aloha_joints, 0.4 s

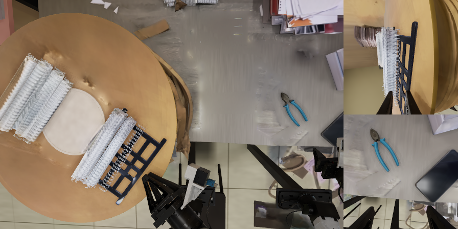R joints -6 55 42 -48 -5 -10, 238 -238 131, 49 4 -87, 10 -100 1, 75. L joints -13 60 89 -60 -56 59, 248 314 433, 66 69 -29, -15 -26 -95, 20. Camera 451 210 917, -11 10 -99, -1 -99 -10
[-0.233, 1.054, 1.545, -1.044, -0.976, 1.030, 0.21, -0.097, 0.954, 0.732, -0.844, -0.084, -0.179, 0.80]

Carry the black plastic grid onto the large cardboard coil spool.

[-0.416, 1.100, 1.721, -1.224, -1.236, 1.003, 0.48, -0.097, 0.954, 0.732, -0.844, -0.084, -0.179, 0.80]
